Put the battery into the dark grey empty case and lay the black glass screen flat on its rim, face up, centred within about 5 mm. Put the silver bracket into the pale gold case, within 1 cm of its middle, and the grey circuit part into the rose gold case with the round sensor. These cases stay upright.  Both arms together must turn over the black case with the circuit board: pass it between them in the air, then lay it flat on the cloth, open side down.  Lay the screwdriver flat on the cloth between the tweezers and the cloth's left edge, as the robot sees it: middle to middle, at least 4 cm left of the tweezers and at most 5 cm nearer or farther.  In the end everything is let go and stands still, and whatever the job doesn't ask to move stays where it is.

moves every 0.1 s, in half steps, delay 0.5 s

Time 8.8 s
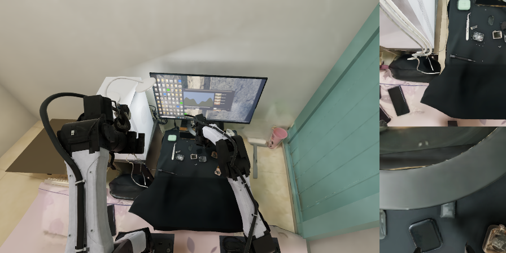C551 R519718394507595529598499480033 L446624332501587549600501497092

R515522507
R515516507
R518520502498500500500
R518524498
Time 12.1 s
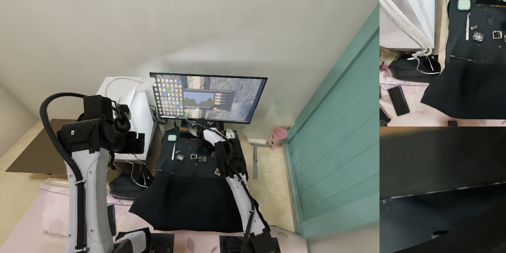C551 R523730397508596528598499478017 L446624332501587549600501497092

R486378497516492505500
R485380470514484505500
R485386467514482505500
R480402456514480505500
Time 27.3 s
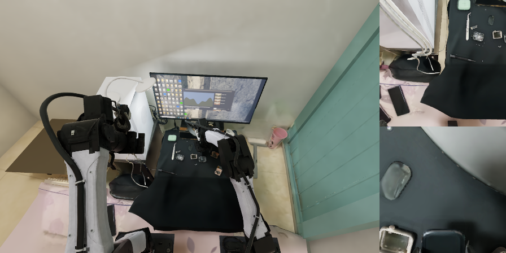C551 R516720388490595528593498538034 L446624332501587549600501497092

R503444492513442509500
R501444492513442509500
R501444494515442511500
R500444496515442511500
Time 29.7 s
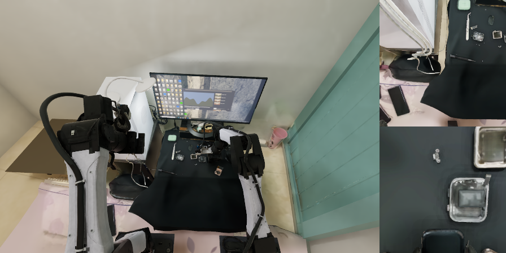C551 R526722371470595494495505600034 L446624332501587549600501497092

R497490506
R498494502
R500494502
R500496502
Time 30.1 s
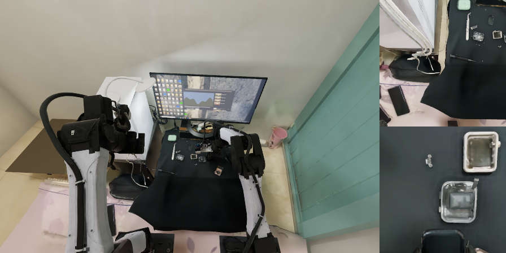C551 R525721373467594496495503600034 L446624332501587549600501497092

R500496502
R500496502
R500496502
R500496502
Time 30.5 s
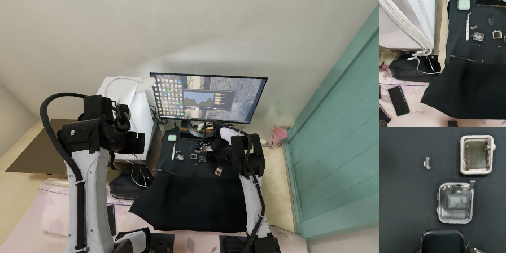C551 R524720373466594496495502600034 L446624332501587549600501497092

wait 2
R487496509504500498500
R472494518506502501500
R462500521
R455508514
R453526506
R460542498494506497500
R474548496492506497500
R485550493492506497500
R490546495494504497500
R493546491494504497500
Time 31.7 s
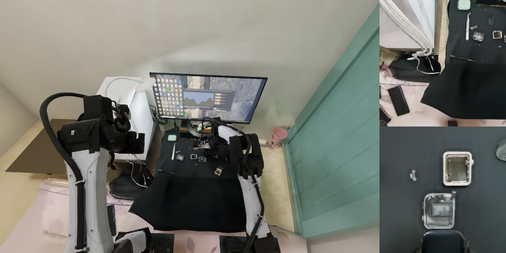C551 R520717377465594501495497600034 L446624332501587549600501497092

R493548489494502497500
R493546485494502497500
R494548481492502495500
R494550475490502495500
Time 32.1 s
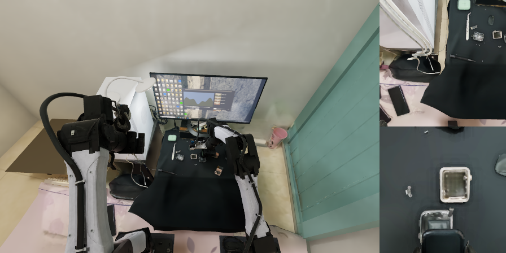C551 R517720378465594500496498600034 L446624332501587549600501497092

R494552473488502495500
R496550474488502495500
R496548474490502495500
R496542478490502495500
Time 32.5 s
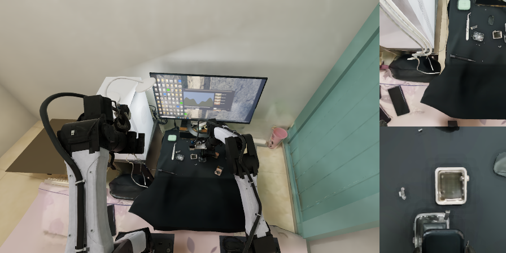C551 R516721379465593502496497600034 L446624332501587549600501497092

R498540476490502495500
R498540476490502495500
R498540476490502495500
R498536476490502495500
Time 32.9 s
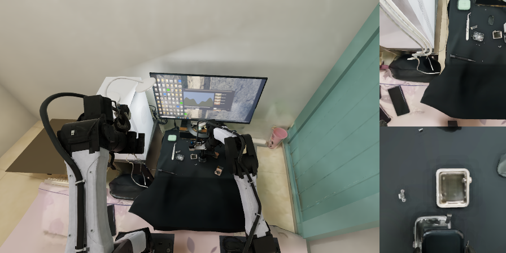C551 R516723379465594501496498600034 L446624332501587549600501497092

R502526482494502497500
R503512494
hold
R502498502
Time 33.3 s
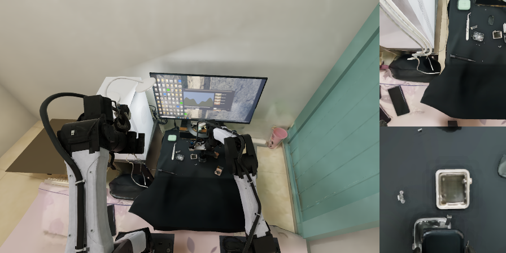C551 R516724378465594500496499600034 L446624332501587549600501497092

R502498502
hold
hold
hold
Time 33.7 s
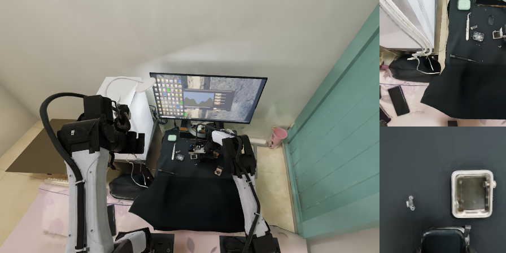C551 R515728375466594497497502600034 L446624332501587549600501497092

hold
R502496502
R502496502
R502496502
R500496502
R500496502
R500496502
R500496502
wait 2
R498496504
R500494504
R499494508
R499494512
R497494512
R497498512
R499502506
R499502506
R497502506
R497502506
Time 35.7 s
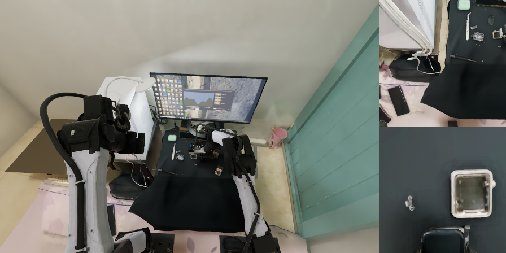C551 R515728376466594498497501600034 L446624332501587549600501497092

R497502506
R500504502
R500506498
R500508496
R500504498
hold
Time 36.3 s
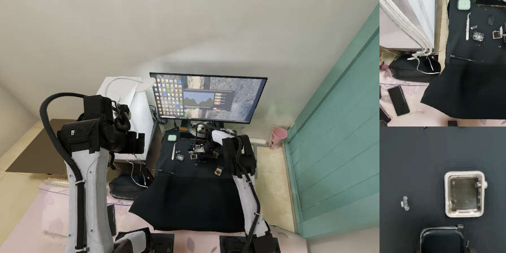C551 R515727377466594499497500600034 L446624332501587549600501497092

hold
hold
hold
hold
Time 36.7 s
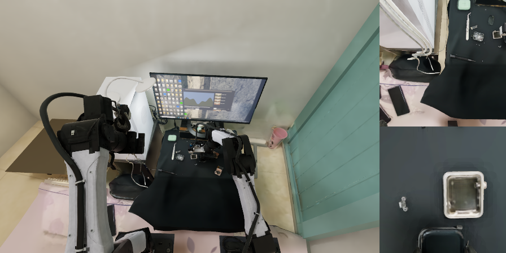C551 R515728377466594498497501600034 L446624332501587549600501497092

R500500500
R500502498
hold
hold
R500502496
R500502496
R500502496
R500502496
R500502496
R501502494
R500502496
R500502496
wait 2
R500500498500500500514
R500500498498500500512
R500498502500500500506
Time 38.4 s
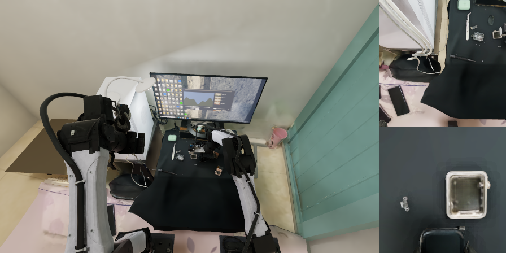C551 R515728376466594498497501600033 L446624332501587549600501497092

R497496506
R497496506
R500496504
R496468518508500501500
R493438530514500503500
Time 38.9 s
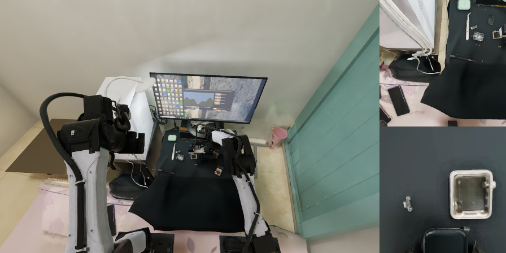C551 R515729376466594497497502600045 L446624332501587549600501497092

R493422537520500504500
R490404545524500504500
R490388539520500504500
R493384528516500503500
R493396507511496489500
R491406491510492475500
R488446475509488465500
R485478468507486463500
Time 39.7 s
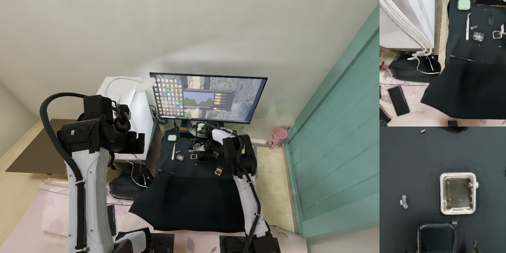C551 R515721378465594501497498600045 L446624332501587549600501497092

R493500461503490464500
R509502471500496474500
R514504481504498478500
R511504489506500480500
